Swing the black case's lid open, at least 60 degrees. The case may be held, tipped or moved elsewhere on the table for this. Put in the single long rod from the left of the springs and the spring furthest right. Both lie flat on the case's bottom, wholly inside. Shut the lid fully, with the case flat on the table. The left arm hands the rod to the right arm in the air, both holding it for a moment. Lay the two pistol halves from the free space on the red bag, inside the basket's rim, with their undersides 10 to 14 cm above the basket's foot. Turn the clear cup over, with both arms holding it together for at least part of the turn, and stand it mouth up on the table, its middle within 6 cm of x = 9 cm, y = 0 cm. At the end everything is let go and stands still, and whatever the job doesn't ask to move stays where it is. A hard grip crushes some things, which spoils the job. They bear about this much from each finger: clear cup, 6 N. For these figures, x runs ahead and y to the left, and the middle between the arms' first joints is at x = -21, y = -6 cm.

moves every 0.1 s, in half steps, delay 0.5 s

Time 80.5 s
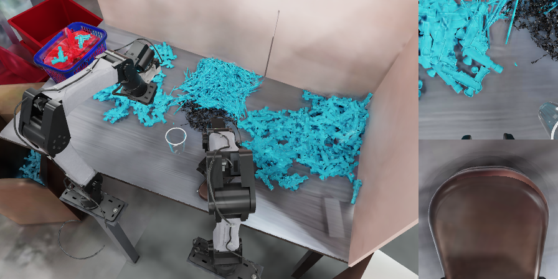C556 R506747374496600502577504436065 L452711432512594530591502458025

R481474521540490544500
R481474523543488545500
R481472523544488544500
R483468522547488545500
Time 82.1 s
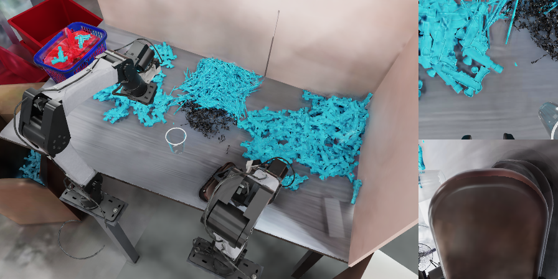C556 R510741370437559550544580460065 L452711432512594530591502458025

R504496509513500521500
R502496510510498513500
R501496508507498506500
R501496508505500507500
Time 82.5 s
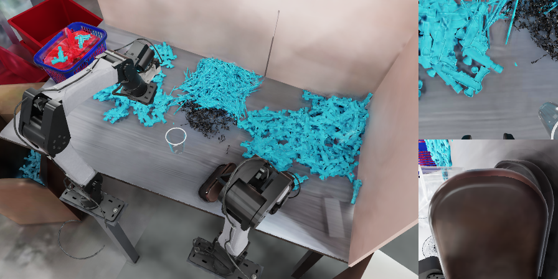C556 R510741369429540558530592473065 L452711432512594530591502458025

R501496508505500507500
R501496508503500507500
R501496508502500506500
R502496506
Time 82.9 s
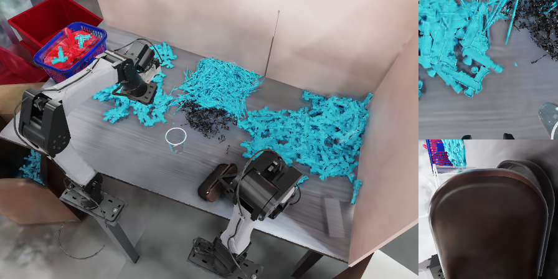C556 R511741369426533559524594477065 L452711432512594530591502458025

R502496504
R500496504
R499496503
hold
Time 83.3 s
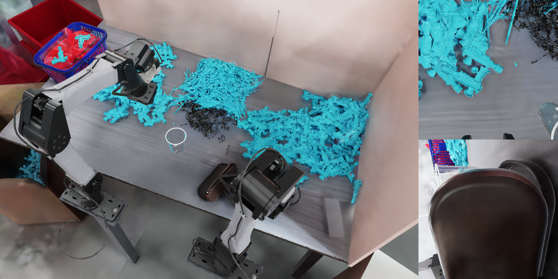C556 R511741370426531559522595478065 L452711432512594530591502458025

hold
hold
R497498497501500502514
R493496494501498502510
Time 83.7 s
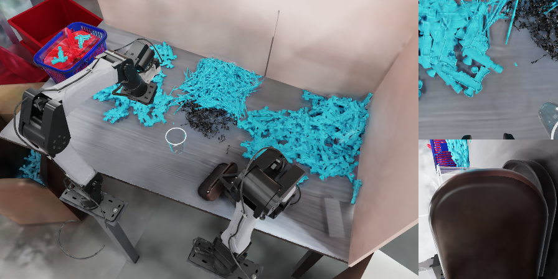C556 R511741370426530560522595479065 L452711432512594530591502458025

R490492482495496504506
R488488470490492506500
R496478458478490509491
R505472448467486509491
